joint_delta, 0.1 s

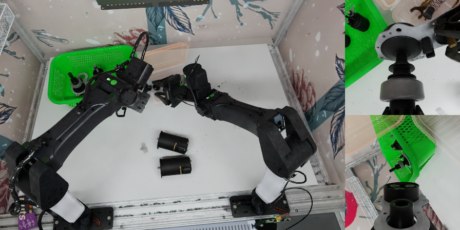R joints 31 104 66 13 -25 102, 410 23 175, 48 79 -38, -53 -9 -85, 42. L joints -37 100 93 -59 -20 -2, 364 102 194, 48 5 -87, -44 -85 -29, 26. Camera -43 -7 847, 45 -3 -89, -8 -100 -1

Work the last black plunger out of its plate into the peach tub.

R506502501506512501501 L500500500500500500474
